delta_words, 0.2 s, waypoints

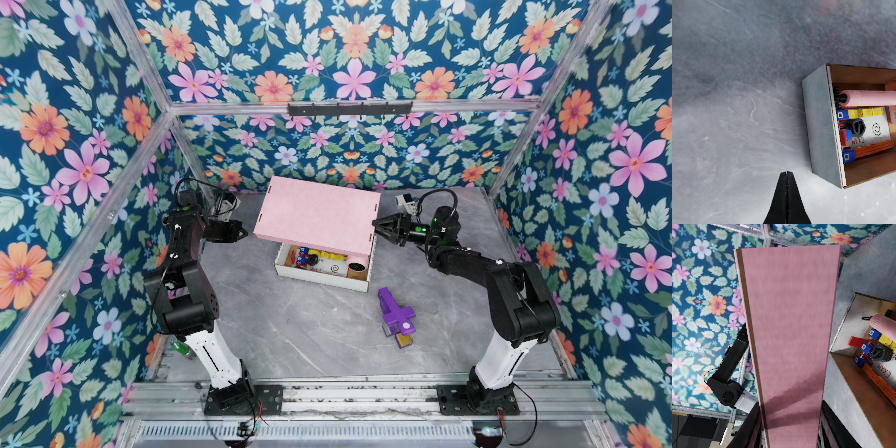R 106 672 508, -98 0 22, 6 97 25, 40. L -306 760 549, 46 77 44, 88 -36 -30, 0. Camera 910, -1 79 61, 100 2 0

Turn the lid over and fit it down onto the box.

R left 2 down 2 near 1 tipnear 15 ccw 1 tipleft 4 close 6 L right 0 tipaway 0
